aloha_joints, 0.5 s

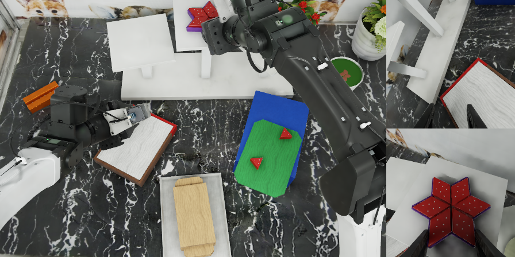R joints 27 123 127 -48 0 0, 512 -33 244, 63 34 -70, 47 -88 0, 58. L joints -12 86 43 3 24 58, 372 163 109, 61 -52 -59, -79 -34 -51, 39. Camera -17 6 836, 44 1 -90, 2 -100 -1
[-0.204, 1.500, 0.744, 0.057, 0.420, 1.007, 0.43, 0.480, 2.140, 2.217, -0.840, -0.009, -0.003, 0.64]

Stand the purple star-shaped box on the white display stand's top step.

[-0.204, 1.500, 0.744, 0.057, 0.420, 1.007, 0.44, 0.480, 2.112, 2.129, -0.744, 0.005, -0.004, 0.50]
